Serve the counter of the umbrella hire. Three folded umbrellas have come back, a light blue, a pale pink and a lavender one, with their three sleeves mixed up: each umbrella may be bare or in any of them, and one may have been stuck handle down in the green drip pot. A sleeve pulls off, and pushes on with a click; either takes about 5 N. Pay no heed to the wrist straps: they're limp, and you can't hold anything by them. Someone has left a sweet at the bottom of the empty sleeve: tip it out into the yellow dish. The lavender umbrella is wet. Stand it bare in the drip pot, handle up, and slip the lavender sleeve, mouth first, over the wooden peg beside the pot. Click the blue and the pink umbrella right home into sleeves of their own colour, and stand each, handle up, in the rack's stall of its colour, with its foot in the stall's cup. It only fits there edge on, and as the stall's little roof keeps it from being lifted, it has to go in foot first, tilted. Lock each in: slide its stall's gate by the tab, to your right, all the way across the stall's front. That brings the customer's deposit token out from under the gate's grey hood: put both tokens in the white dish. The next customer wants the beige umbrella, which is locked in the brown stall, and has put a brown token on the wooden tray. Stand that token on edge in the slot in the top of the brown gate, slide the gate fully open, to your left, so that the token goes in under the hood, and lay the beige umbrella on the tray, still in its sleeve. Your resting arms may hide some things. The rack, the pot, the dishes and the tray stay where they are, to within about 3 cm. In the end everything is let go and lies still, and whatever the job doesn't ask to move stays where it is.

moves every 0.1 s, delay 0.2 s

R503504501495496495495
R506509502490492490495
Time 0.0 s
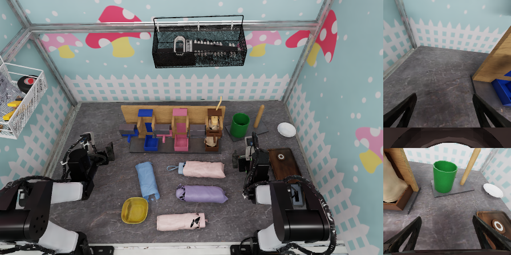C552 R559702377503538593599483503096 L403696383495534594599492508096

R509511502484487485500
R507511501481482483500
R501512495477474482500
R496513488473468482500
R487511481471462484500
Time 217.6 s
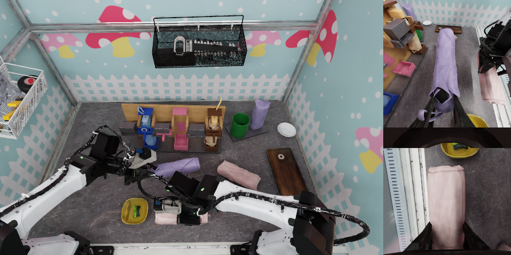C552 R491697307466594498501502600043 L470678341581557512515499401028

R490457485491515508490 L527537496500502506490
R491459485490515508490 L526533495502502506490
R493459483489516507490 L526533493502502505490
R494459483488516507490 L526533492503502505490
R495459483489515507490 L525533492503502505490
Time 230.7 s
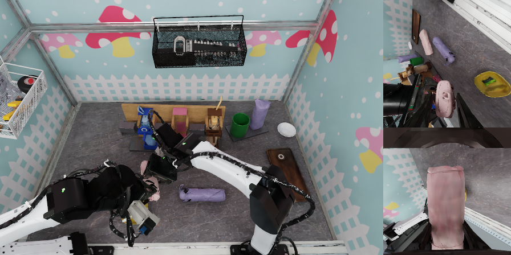C552 R461677331436576487577564491044 L470667315553578535439563452032

L499498500501500500483
L499498500501500500484
L499498500501500500484
L499498500
L499498500
L499498500
L499498500
L499498500
L498498501
L499498500
L499498500
L499498500
L499498500
L499498500
L499498500
L499498500
L499498500
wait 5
R500501500500500500540
R500501499500500500540
R500501500500500499540
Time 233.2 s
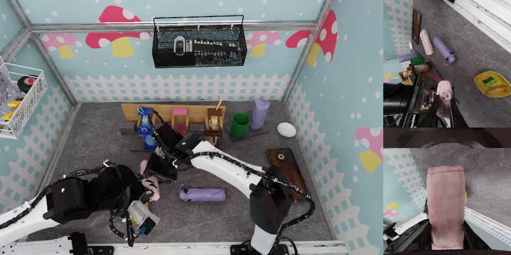C552 R461677331436575487576564492046 L470667315553577535439563452017

R501503501500500498508 L503496502
R502506501 L505494502501500496490
R503510500499501497500 L505494502501500496490
R504512499498501496500 L505494503501500496490
R504512500498501496500 L505495503501500497490
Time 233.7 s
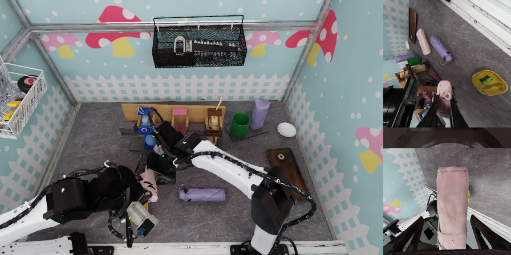C552 R460674331433573487574566493088 L468668315551579534437561451017

R519496504499501496500 L505495503501500497490
R534480507499501496500 L505495502501500497490
R546482516505498495500 L505495503501500497490
R553491523511496494500 L505495503501500497490
R555513524515491490500 L508490508498494492490
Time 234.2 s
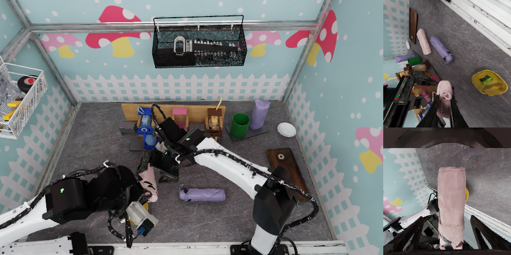C552 R464669333433573488574567494088 L468668314551579534438561451017

R555529525517488487500 L511485513494489486490
R562537528521485484500 L514477520490483480490
R570541529525482481500 L518470525488479474490
R579542526526479479500 L521462531485476469490
R582541522526477477500 L523458534482474464490
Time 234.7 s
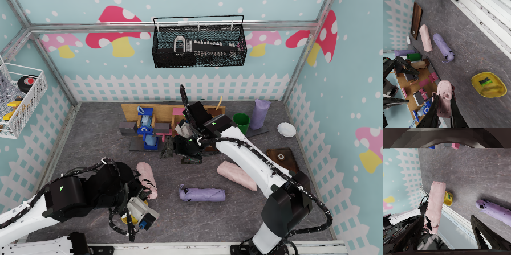C552 R484667346436577501576563516088 L468666318552577535448562442017

R585541515523474475500 L521454538480473461490
R586540509521471474500 L520450539480474459490
R586539500517469473500 L517445540480475457490
R587539493514467472500 L515441541481476455490
R580537485510467473500 L509437541481478454490
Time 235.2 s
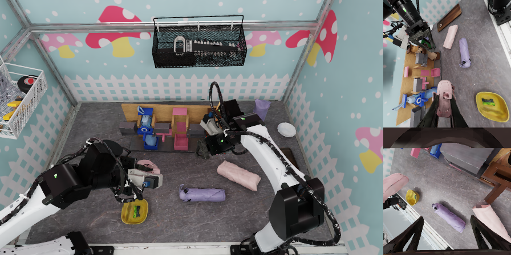C552 R515676358451586516578534553088 L470655331563565542497556417017

R574535480507468475500 L505434542482480453490
R564532475502470477500 L499429542482482452490
R558530472499471479500 L495427541483485451490
R539525475496479484500 L488424538484488450490
R522521477493486489500 L483422536485490449490
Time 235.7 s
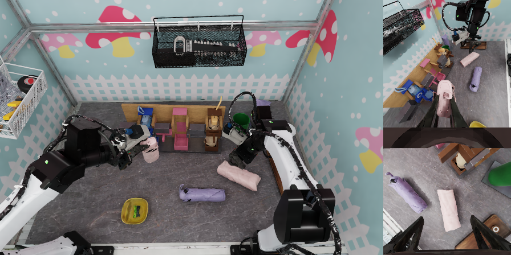C552 R544683358468592522561502580088 L467638348572544553548523415017

R509518480492492493500 L480424530487494452490
R505517482491496496500 L479426524489497455490
R505517482490499496500 L479431517491500460490
R505517482490500497500 L478436512493502464490
R505517482490500497500 L488451505497504475490
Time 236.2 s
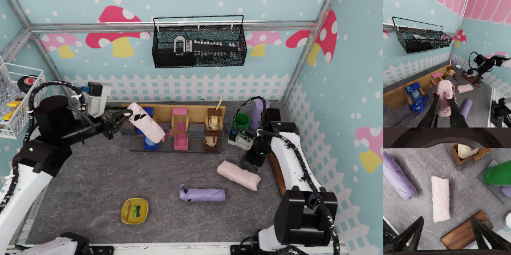C552 R551685356474594522548493587088 L455618363575518563566474429017

R504517482490501497500 L497465500501506484490
R504517482490501497500 L504476497503506491490
R504517482490501497500 L505482498504505494490
R505517482490501497500 L503484500505504496490
R504517482490501497500 L502484501506503497490
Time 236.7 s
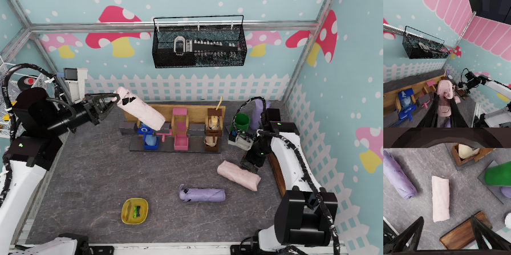C552 R551685356474594522547493588088 L450607366577505564558453434017

R504517482489502497500 L502485501506503497490
R504517483489502497500 L502484501506503497490
R505517483490502497500 L502484501506503497490
R505517483490502497500 L502485501506503497490
R505517483489502497500 L502485501506502497490
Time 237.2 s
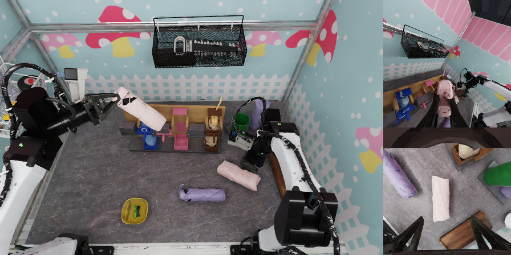C552 R551685356474594522547492588088 L450607366578505563557452433017

R504517483490502497500 L502484501506502497490
R504517483489502497500 L502485501506502498490
R504517483489502497500 L501485502506502498490
R505517483490502497500 L501485502506502498490
R504517483490502497500 L501485502506502498490
R504517483489502497500 L501486501506502498490
R504517483489502497500 L501486501506502498490
R504517483490502497500 L501486500506502498490
R504517483490502497500 L501487500506502498490
R504517483489502498500 L501487500505501498490
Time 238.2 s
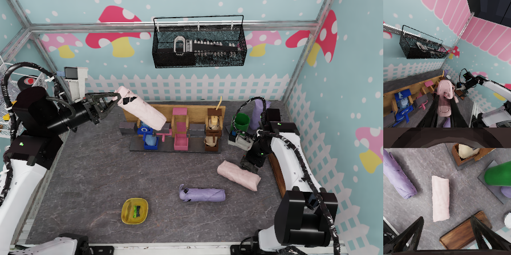C552 R551685356474594522547492588088 L451607366578504562556452432017

R504517483489502498500 L501488501505501498490
R504517483490502498500 L501489501505501498490
R504517483490502497500 L500489501505501498490
R503517483489501498500 L500489501505501498490
R504517483489501498500 L500490501504501498490
R504517483490502497500 L501490501504501498490
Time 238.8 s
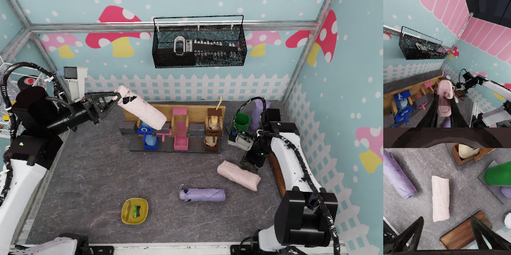C552 R551685356474594522547492588088 L451606366578503562556453432017

R503517483490502498500 L501490501504501498490
R501531484490502498500 L501490501504501498490
R499546484490502498500 L500490501504501498490
R497554485490503498500 L500490501504501498490
R495556490491503497500 L501491500504501499490
R495552495493503497500 L501492500503501499490
R496551496493504497500 L500493500503501499490
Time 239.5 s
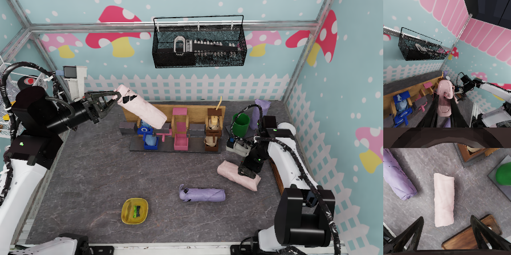C552 R550693354474595519546495589088 L451605366579502562555453431017

R500542494493504497500 L500493501503501499490
R501538493492504497500 L500493500503501499490
R501535492492503497500 L500493501503501499490
R500536489491503497500 L500493501503500499490
R500535486490503497500 L500493501503500499490
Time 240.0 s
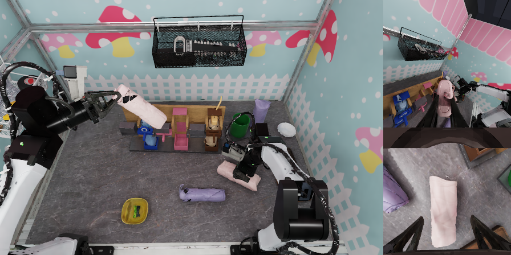C552 R547704356474594520547494588088 L451605366579502561555453431017

R501532485490503497500 L500493501503500499490
R502531485490503497500 L500493501503500499490
R502531484490503496500 L500493501503500499490
R502531483489503496500 L499494501503500499490
R502530482489503497500 L499495501
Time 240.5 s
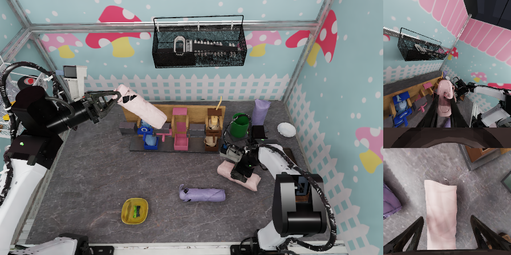C552 R546708358473594521547493588088 L451605366579501561555453431017

R503528482489503497500 L500497500
R504525480489503497500
R504523480489503497500
R504523479489503497500
R504523479489503497500
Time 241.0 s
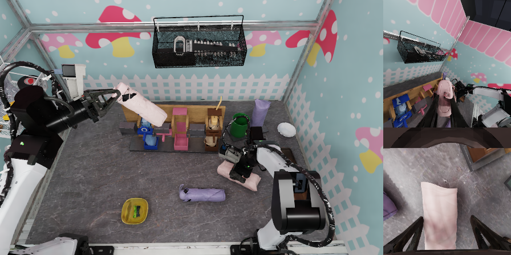C552 R546711359473594522546493588088 L451603366579499561554454430017

R504523479489503497500
R504522479489503497500
R504522479489503497500
R504522479488503497500
R504522479488503497500
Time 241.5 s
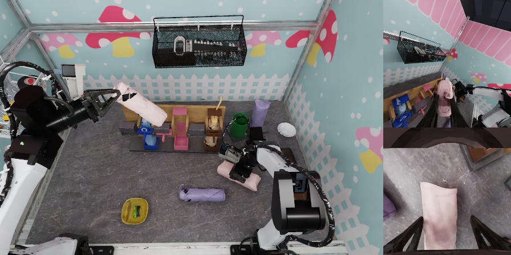C552 R546711359473594522546492588088 L451603366579499561554454430017

R504522479488503497500
R504522479488503497500
R504522479488503497500
R503519481490503497500
R502512486493502497500
R501504492497501498500
R501502496
R501502496
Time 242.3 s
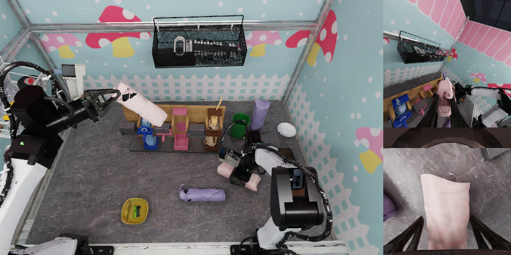C552 R546716355476596515549498587088 L451603366579499561554454429017

R501501496
R501501496
R500501497
R500501497
R500501497
R501501497
R500501497
R500501497499500500460
R500501497499500500460
R500501497499500500460
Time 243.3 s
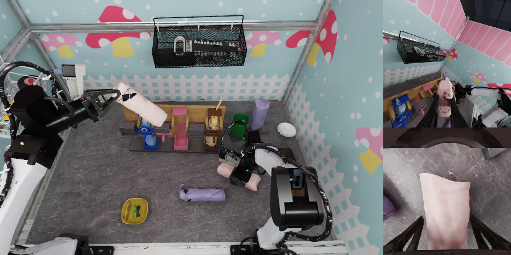C552 R547716355477596515549498587079 L451603366579499561554454429017

R500501497499500500460
R500501497499500500460
R500501497499500500460
R501486497 L496496500
R501471496500500500490 L493492500499501501490
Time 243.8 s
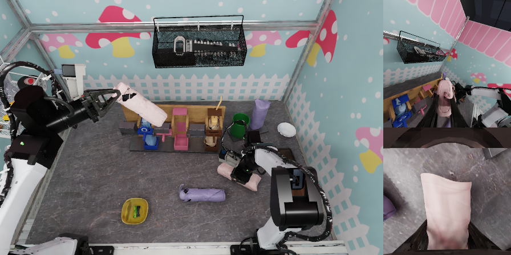C552 R547716354477596515549498587058 L451603366579499561554454429017

R501456496501500500490 L490488500
R501457501504499500490 L494490497
R489460503511499501490 L504504495497502501490
R478467500516498501490 L512517496496503501490
R477474500515498501490 L512520498496502501490
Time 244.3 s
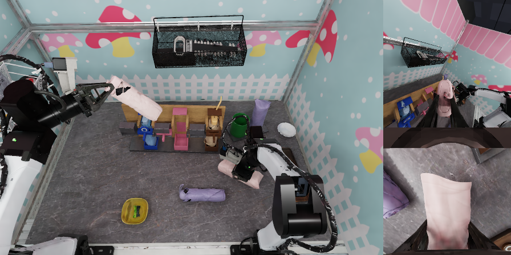C552 R546707354477596516549497587058 L448598367578498562555456429017

R473475504519498504490 L509518498497501501490
R471475509522500505490 L504509498
R477480510518500505490 L501503497
R473473515520500507490 L502501496
R471469520522501508490 L502502496
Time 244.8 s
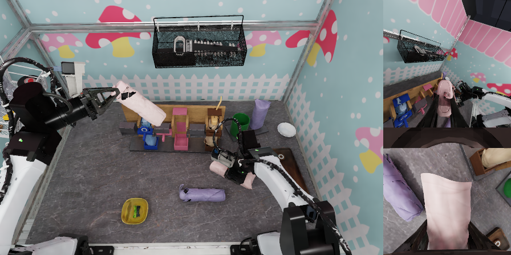C552 R536699350473591530544484588058 L450603367579501561554453430017

R474473518520500508490 L502502496
R470467518521499509490 L502502496
R470463522522500511490 L502502495
R468462521521500511490 L502502495
R466459521521500513490 L502501495
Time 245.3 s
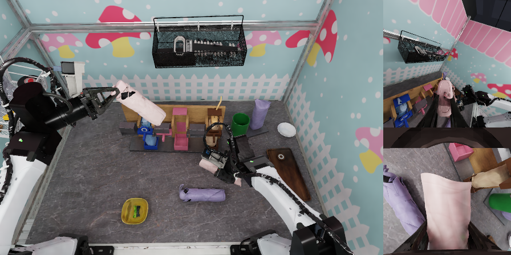C552 R525693352465582545543471586058 L450603367579501561554453430017

R467455522521500514490 L501500496
R467454522521500515490 L501500495
R467451522521499516490 L501500495
R466448522521499517490 L501500495
R467447521520499517490 L501500495
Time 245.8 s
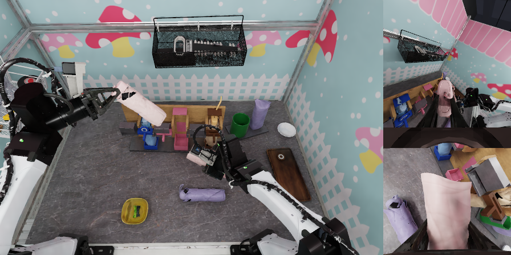C552 R512683356454568557543462581058 L451603367579501561554453430017

R466444522520498518490 L501500495
R467442523519498519490 L501500496
R468441524519498519490 L501500498
R474445520517498516490
R476446516516497516490 L500502501
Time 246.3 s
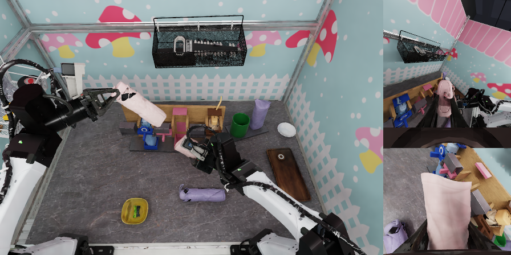C552 R501674361443552564547457577058 L451603366579500561554454430017

R479448513515497515490 L500502501
R479451512514497514490 L500502501
R481454510513497513490 L500502501
R483456509512497512490 L500502501
R486458508511497511490 L500502501
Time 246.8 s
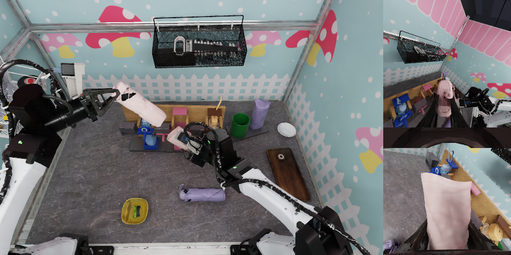C552 R494666364437540567550455574058 L451603366579500561554454429017

R487459508511497510490
R487460507511497510490
R487461507511498510490
R488463506510498510490
R490465506510498509490
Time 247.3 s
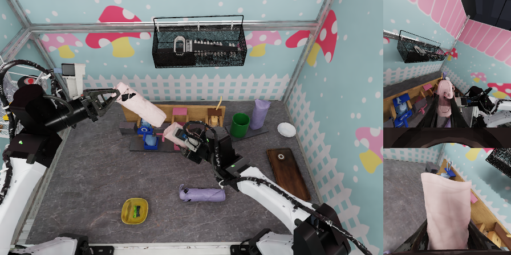C552 R491662365433534567551455573058 L451603366579500561554454430017

R492466506509499508490
R493468506509499507490
R494469505508499507490
R494469505508499507490
R494470505508499507490
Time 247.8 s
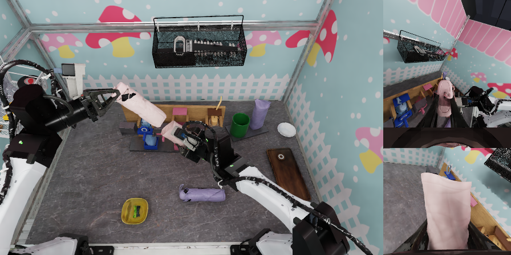C552 R490660366432531567551455573058 L451603366579500561554454430017

R495470505508499506490
R494470505508499506490
R494470505508499506490
R495471505508499506490
R495472505508499506490
R495472505508499506490
R495472505508499506490
R495472505508499506490
R495472504508499506490
R495474504507499506490
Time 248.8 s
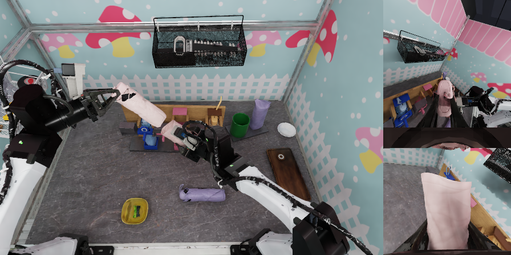C552 R490659366432530567551455573058 L451603366579500561554454430017

R497481503505499504490
R498487502504500503490
R498489502503500502490
R499490502503500502490
R499490502503500502490
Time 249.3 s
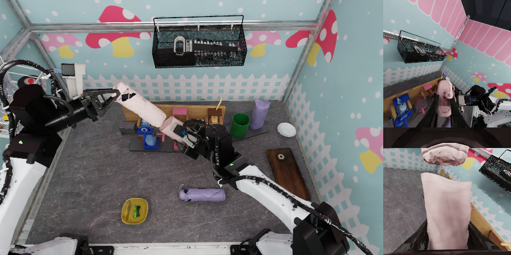C552 R489655367431525567552453571058 L451603366579500561554454430017

R499491501503500502490
R499491501503500502490
R499491502503500502490
R499491502503500502490
R499491501502500502490
R499491501502500502490 L501499502
R498490501 L502498505
R498490501 L502498505
R498490501 L502497503
R495488501 L502494500
R492485501 L501492498
R488480501 L501492498
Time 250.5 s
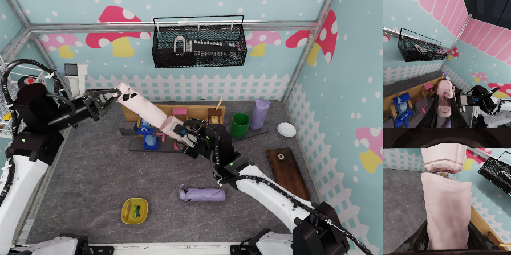C552 R488654367430524567552453571058 L451605368579502561555453430017

R487480501 L501492498
R492488502 L501492498
R493489502 L501492498
R494488502 L501493498
R492486502 L500494499
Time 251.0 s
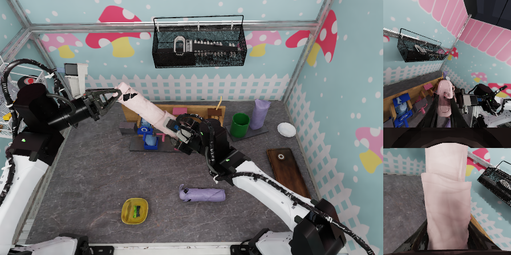C552 R483647366428522566551453572058 L451605367579501561554453430017

R496491502 L500496499
R497494502 L499496500
R498495502 L499496500
R497493502 L499496500
R496492502 L500496500
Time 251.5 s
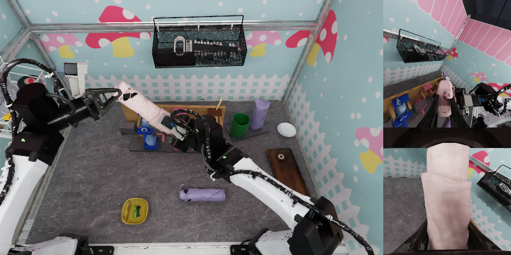C552 R479643366428522566551453572058 L452604367580501561554454430017

R497492502 L500496500
R497493502 L500497500
R499496502 L500498500
R500498503 L500498500
R502500503 L500498500
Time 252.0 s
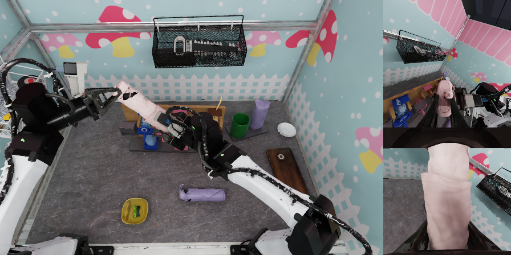C552 R477640366428522566552453572058 L451603367580501561554454430017

R502500503
R502500502
R502500502
R502500502
R502500502
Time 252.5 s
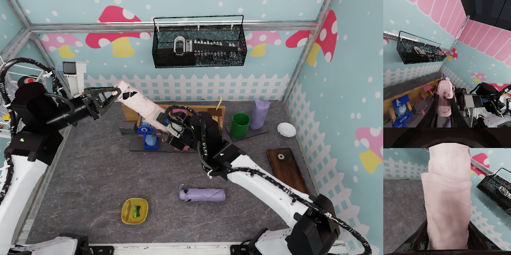C552 R477640366428522566552453572058 L451603367579500561554455429017

R502500502
R502499502
R501499502
hold
hold
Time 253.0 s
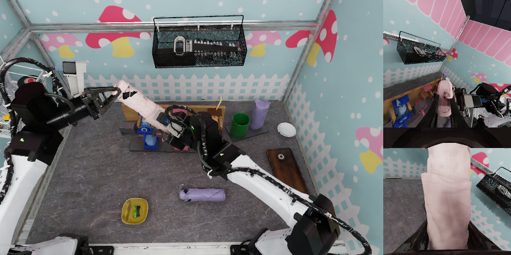C552 R477640367429522567552453571058 L451602367579500561554455429017

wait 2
R500499500 L509512499
R500498500 L519523499
R500498499 L519527499
R499495499502499502490 L520530499
R498492499503499503490 L520525498503499499490
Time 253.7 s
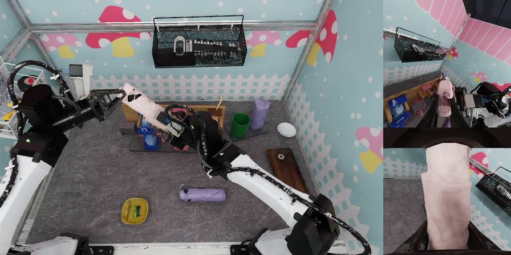C552 R477640367430523567553453571058 L456607367580502560554453430017

R499489500504499503490 L518520497504499499490
R497482498506498505490 L516520498504499499490
R496475497507497507490 L515520499503498499490
R495468496509497508490 L515523498502499500490
R495461495511496510490 L514527497498501501490
